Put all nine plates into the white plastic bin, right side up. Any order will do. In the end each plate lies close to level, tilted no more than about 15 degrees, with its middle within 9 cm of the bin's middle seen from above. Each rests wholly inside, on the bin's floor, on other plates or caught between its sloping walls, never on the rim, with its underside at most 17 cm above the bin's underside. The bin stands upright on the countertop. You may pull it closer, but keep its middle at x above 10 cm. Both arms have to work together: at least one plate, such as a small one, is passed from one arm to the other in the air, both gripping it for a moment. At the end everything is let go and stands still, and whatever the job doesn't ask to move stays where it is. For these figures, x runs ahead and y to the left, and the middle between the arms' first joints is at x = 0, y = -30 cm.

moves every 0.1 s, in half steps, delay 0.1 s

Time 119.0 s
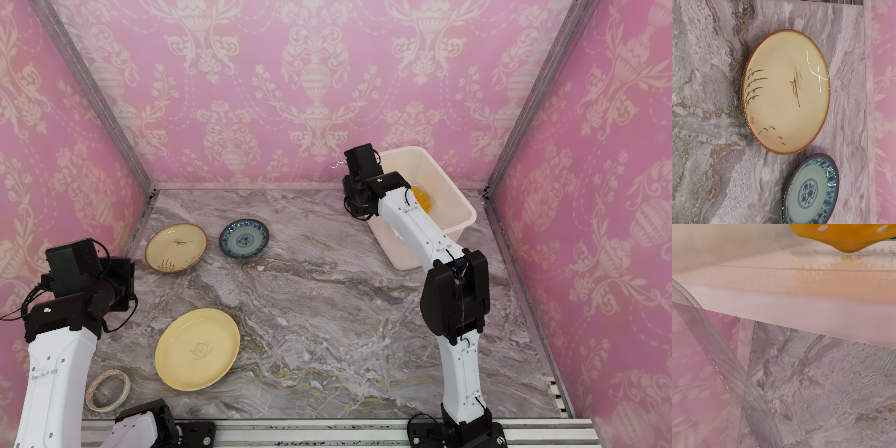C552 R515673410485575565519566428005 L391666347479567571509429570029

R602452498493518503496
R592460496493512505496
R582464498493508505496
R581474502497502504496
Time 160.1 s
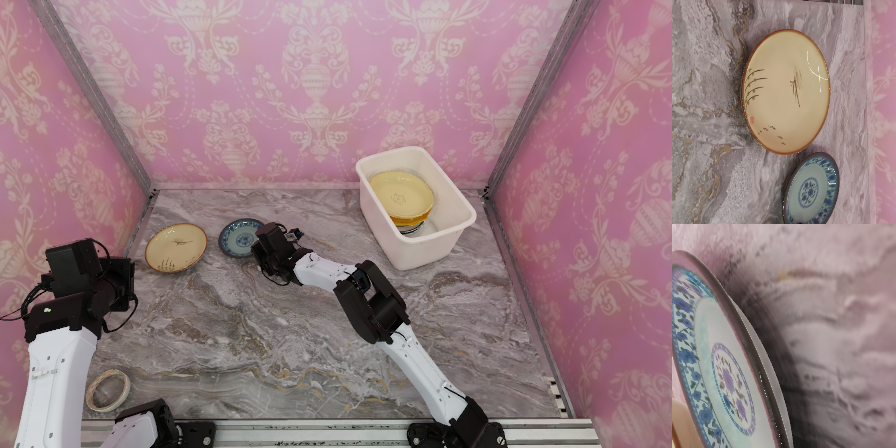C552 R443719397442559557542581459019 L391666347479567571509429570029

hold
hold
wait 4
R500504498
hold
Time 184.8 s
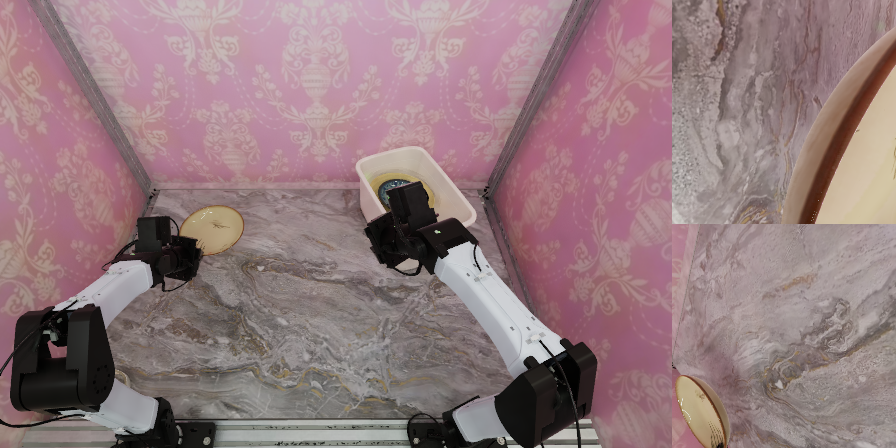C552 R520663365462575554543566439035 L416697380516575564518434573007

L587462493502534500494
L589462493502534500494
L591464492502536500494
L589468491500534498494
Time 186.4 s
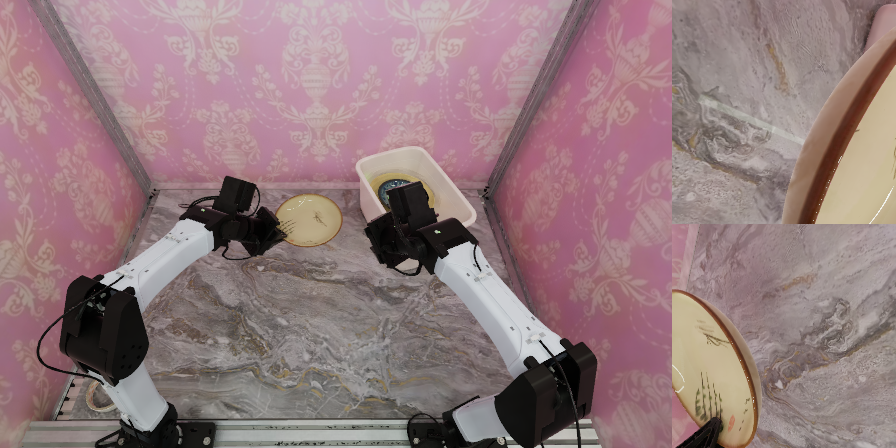C552 R520663365462575554543566439035 L473680380553574541560433543007

L556496481492526499494
L543496485494520499494
L535496486494516499494
L532494491496514499494
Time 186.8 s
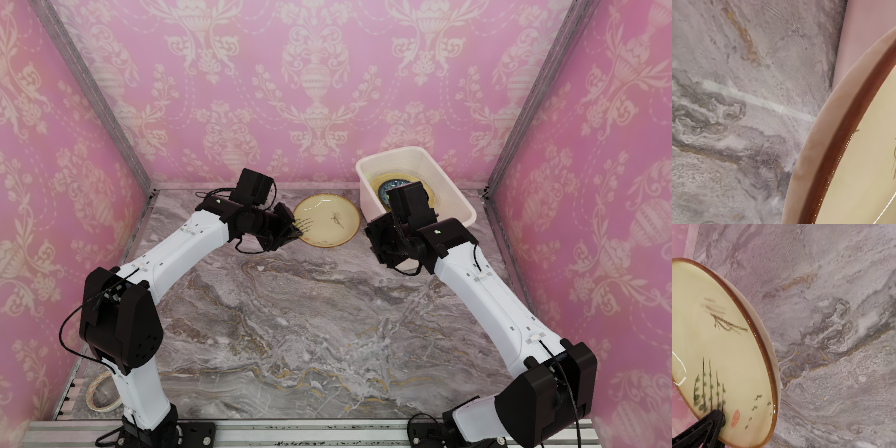C552 R520663365462575554543566439035 L482677380558574534565433536007

L530494491496514497494
L526496490496512497494
L524498490496512497494
L524498490496510497494
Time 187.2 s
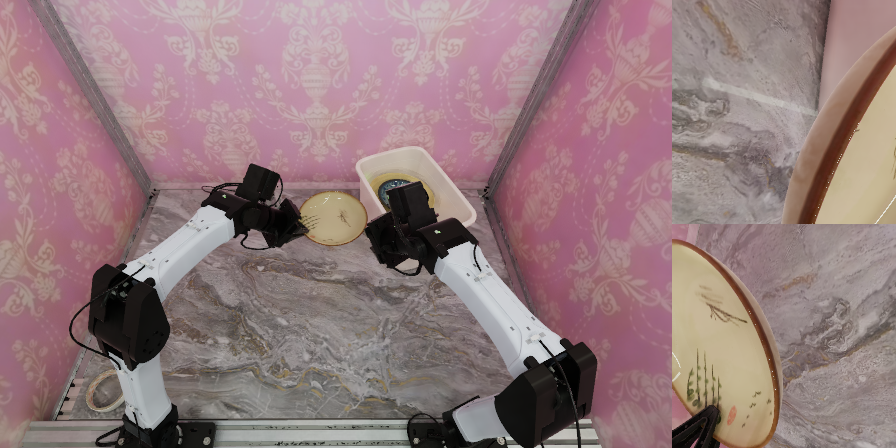C552 R520663365462575554543566439035 L485675381559574533566433533007

L524498490496512497494
L522498490496510497494
L518500491494510497494
L512504490494508497494
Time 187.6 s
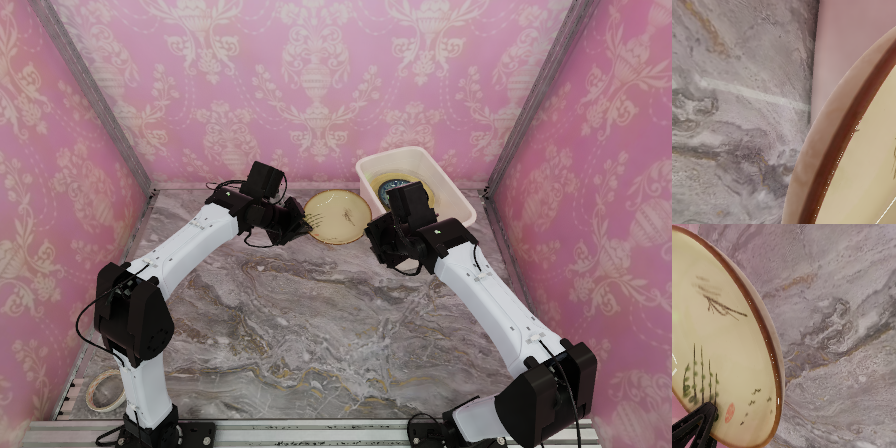C552 R520663365462575554543566439035 L488674381560573532567432531007

L510506490494506497494
L508506487494506497494
L508506487494506497494
L506506487494506499494
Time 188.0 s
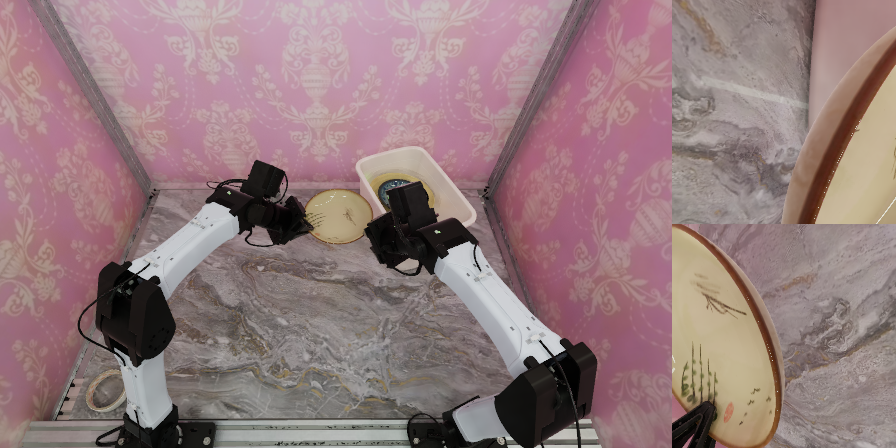C552 R520663365462575554543566439035 L488674381560573532567432531007

L506506489494506499494
L505506493
L505504497
hold
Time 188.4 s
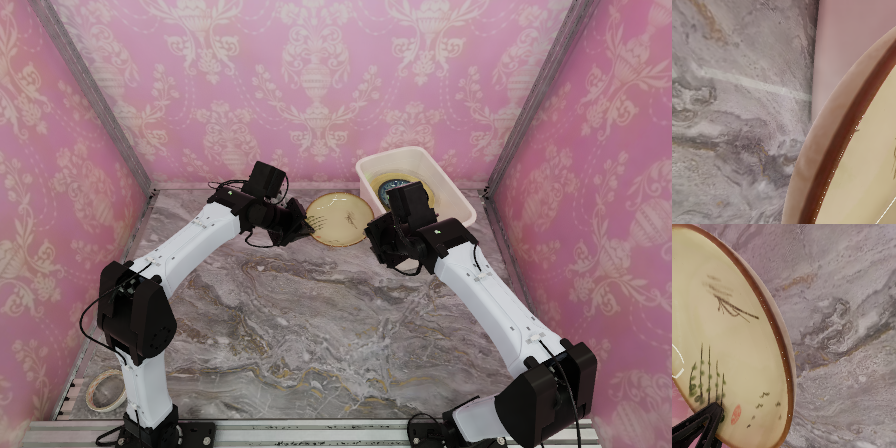C552 R520663365462575554543566439035 L489675380561574528567432531007

L500494500
L500494500
L500496502
hold
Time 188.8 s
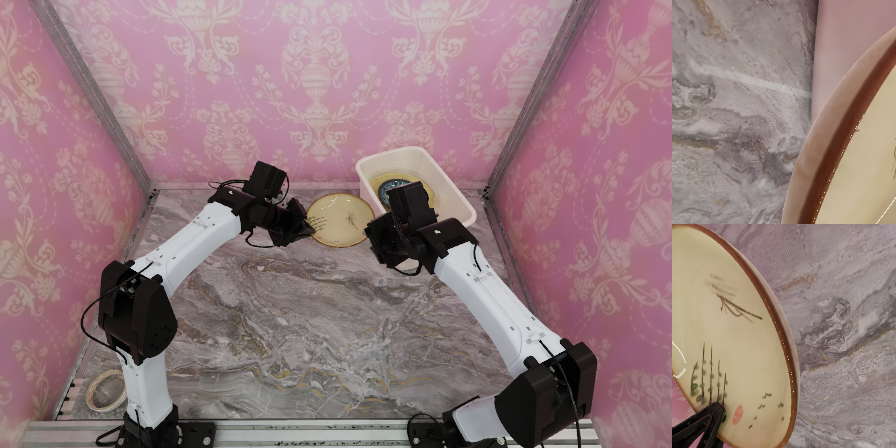C552 R520663365462575554543566439035 L489675380562574528567432531007

hold
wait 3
R494508511504500501500
R488516524508502501500
R482534531508504501500
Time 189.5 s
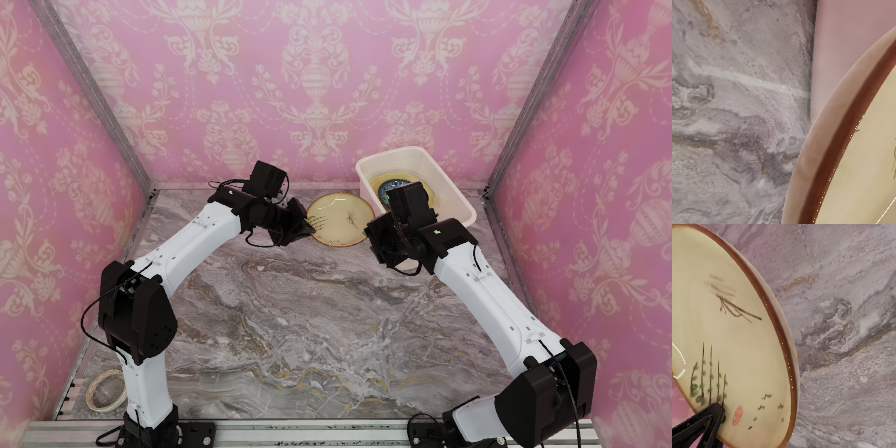C552 R520663366461574555543567439035 L489675380562574528567432531007

R480540533508504501500
R483530525506504501500
R485520526506506501500
R488512524506506501500
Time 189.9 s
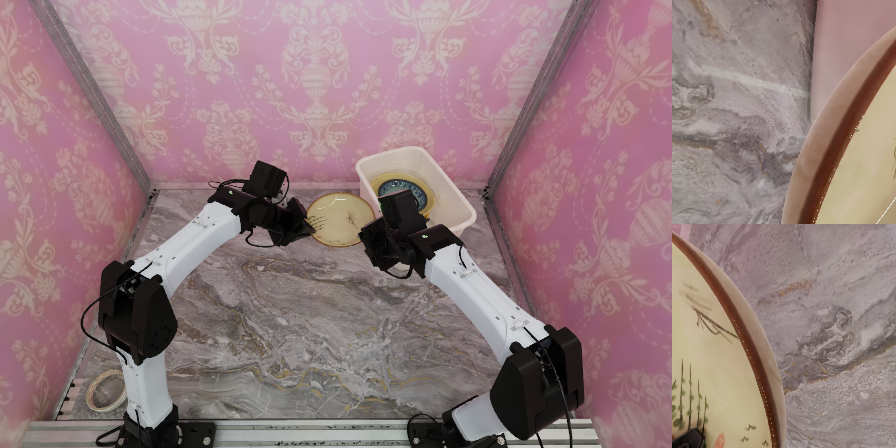C552 R517670369461574555543567440035 L489675380562574528567432531007

R488516520504506501500
R491520517
R494516513
R494514511
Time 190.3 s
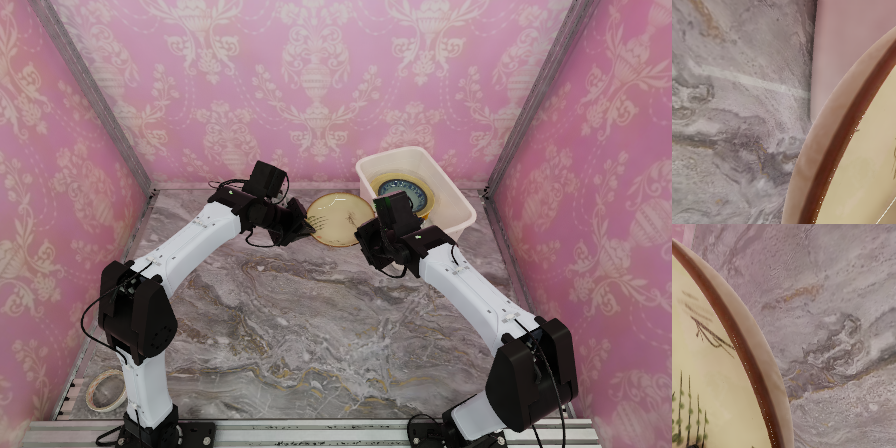C552 R516673371462573556543568441035 L489675380562574528567432531007

R494514509500504500500
R494516509
R494518509496504499500
R497514506
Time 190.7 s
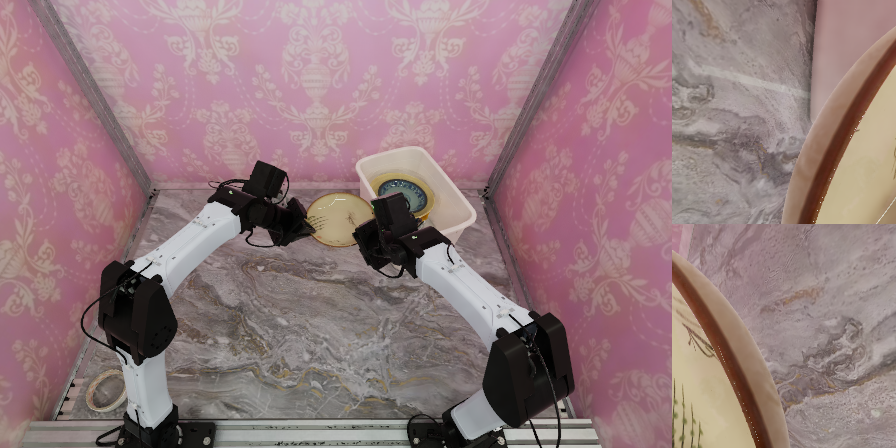C552 R515675373462573556543568441035 L489675380562574528567432531007

R497508504498504500465
R498500502500504500465
R498498502500504500486
R500498502500504502494
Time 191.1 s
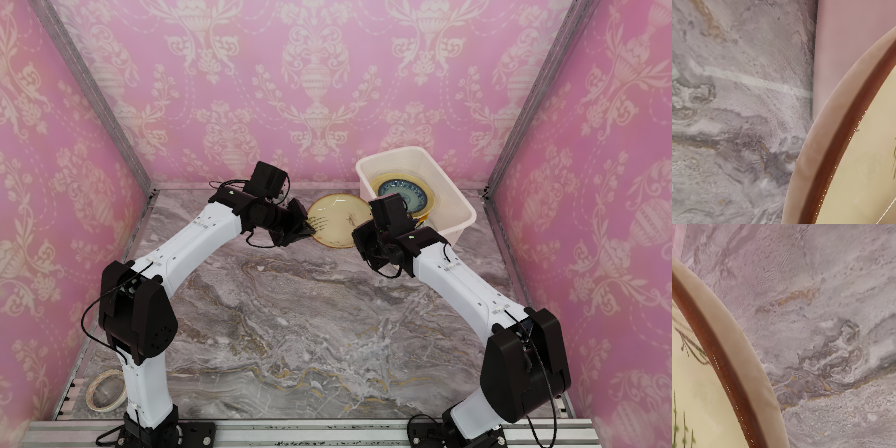C552 R514677373462574556544567441007 L489675379561574528568433529007

R500498502500504502494
R500498502500504502494
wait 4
L500500498498498498523
L499500496498498500523
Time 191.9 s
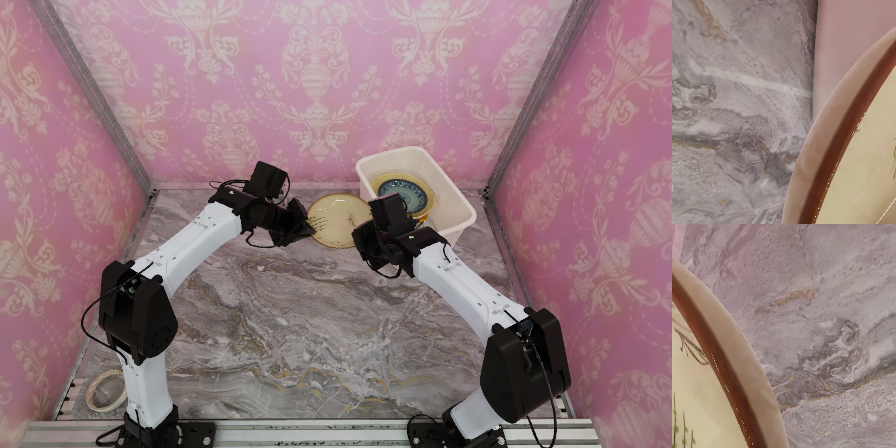C552 R514677373462574556543567440007 L489675380562574528568432529009

L484492487498500502518
R497486504506496499494 L463490477495500507500
R495482505508494499494 L442472470496498510500
R495482503508494499494 L425458464498494512500
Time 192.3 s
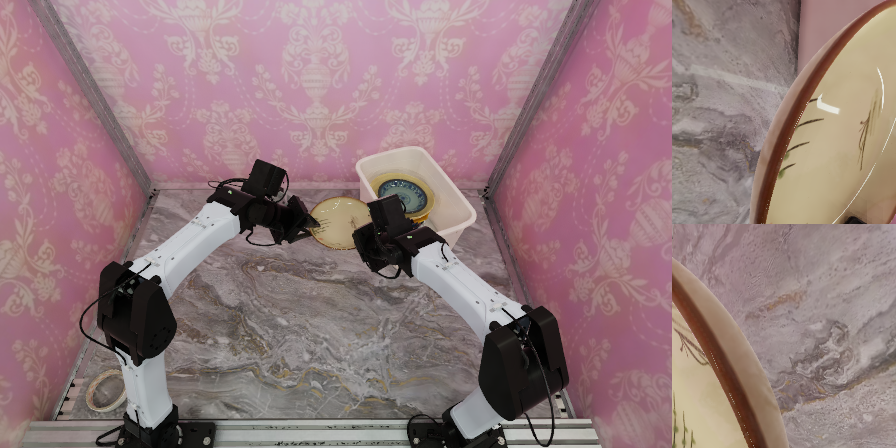C552 R515679373464576554541565436007 L490672380565571529564429530029

R495484505508494499494 L429468463498494514500
R505476509506504499494 L421484462497490516500
R511470516504512499494 L412504460497484520500
R519464520502520498494 L397518460494478523500
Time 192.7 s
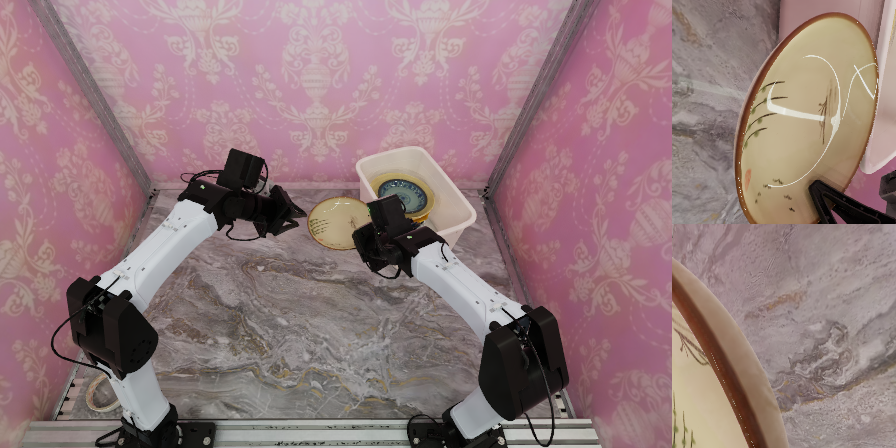C552 R515679373465576554542565437007 L482659378565567535561426529029

R525450531502528498494 L388530458494472525500
R530448540502534500494 L385538460494468525500
R535452543500538500494 L387546460491468527500
R543464544496542499494 L387548462493466527500
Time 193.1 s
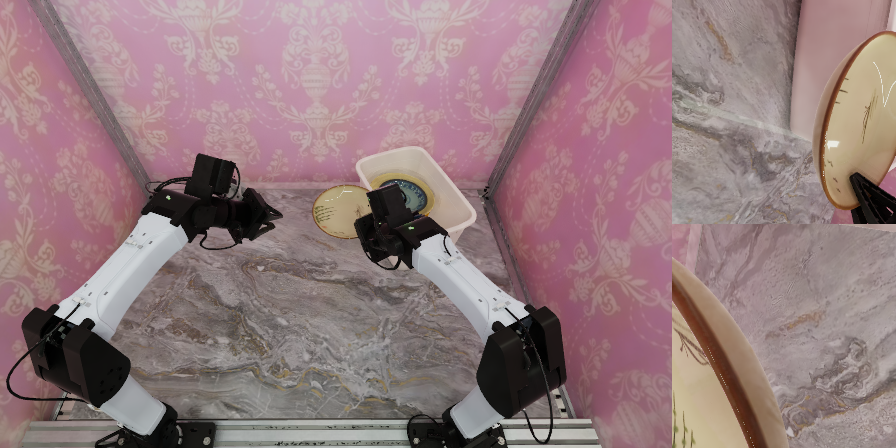C552 R517671377471575560537566435007 L468655373558568545559427534029

R549472545494542499494 L389550464494464525500
R553476548494544499494 L387554462492464525500
R564484550492544499494 L387552464494464525500
R570488553492546499494 L387554464494464525500
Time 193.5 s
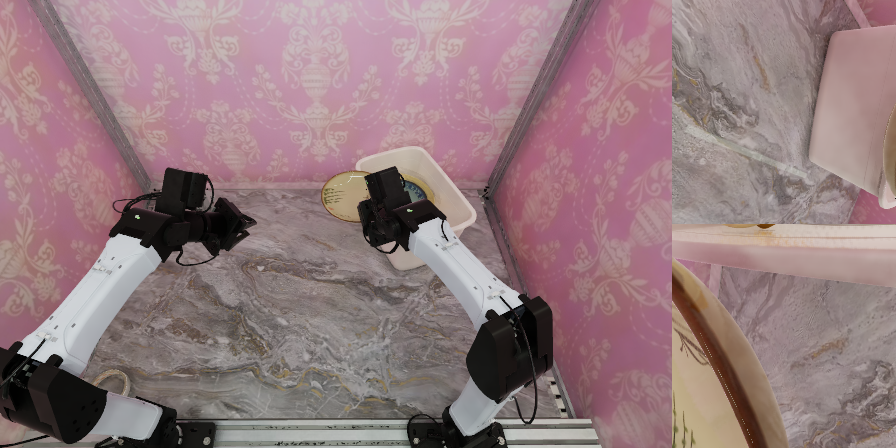C552 R521666383481576562526565429007 L454655368547568555556428541029

R572492551490544498494 L389556460492464525500
R572498551490542498494 L389556460492464525500
R573502549490538498494 L389556460492464525500
R569504545490534498494 L391558461490464525500
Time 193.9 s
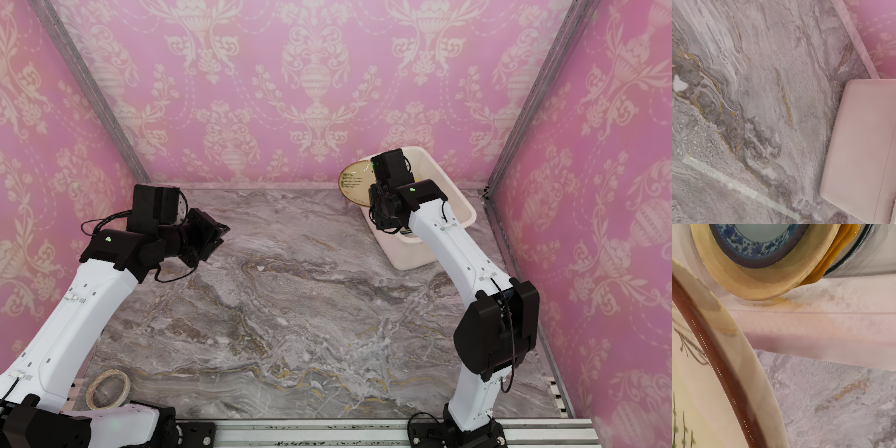C552 R529665392492578562513563423007 L440656364535568565552429547029

R567506544492528499494 L391558461490464525500
R565506544492522497494 L392558459490464525500
R559506543494518497494 L395558459490466523500
R559506543496514499494 L394558457490466523500
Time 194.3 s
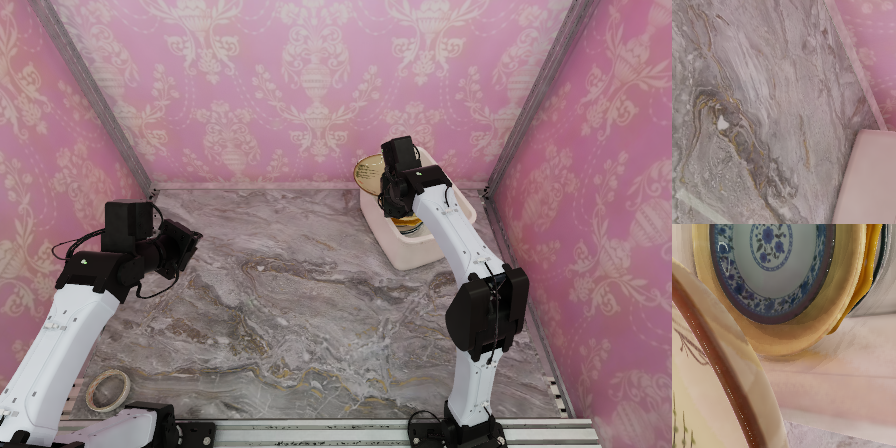C552 R538666401499580560504560420007 L425657359519566572546429554029

R557508543498508500494 L394556457490464523500
R554508540 L398558458488466522500
R548506539 L398558458488468522500
R542504538500500500494 L398558458486468522500
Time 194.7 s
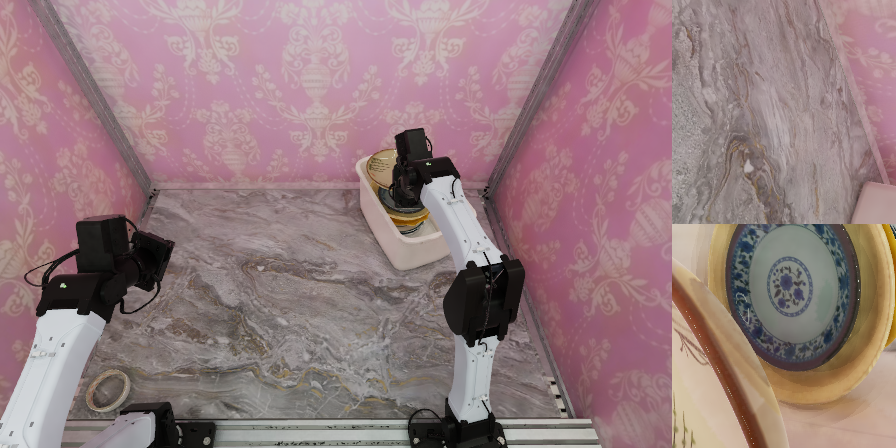C552 R545667408501580560501560420007 L411658355503564577538428558029

R537502531502500502494 L402558458486470522500
R530512524502502502494 L406560455484470520500
R525518521504502503494 L405564451483468517500
R517528521506502501494 L432562460479478515500
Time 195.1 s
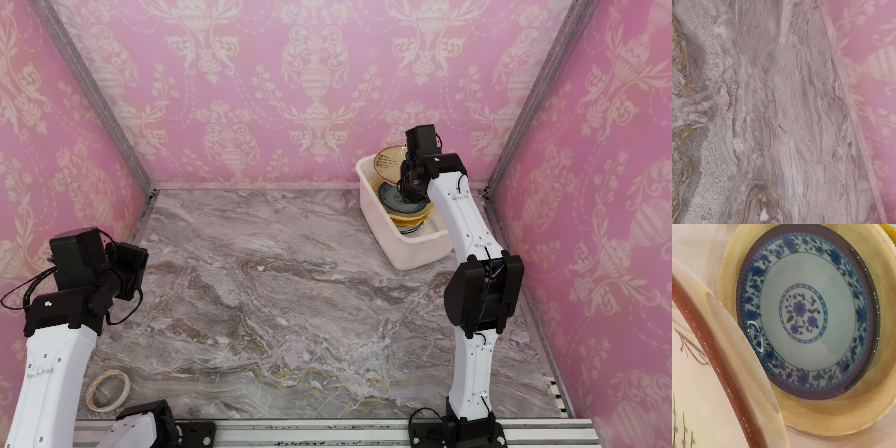C552 R549668411501580561501561420007 L399659352490561578532427561029

R511542520 L459558470480488513500
R509552516 L479554478478496512500
R511550516508502501494 L485554479478498510500
R511528516512502502494 L487554480478498510500
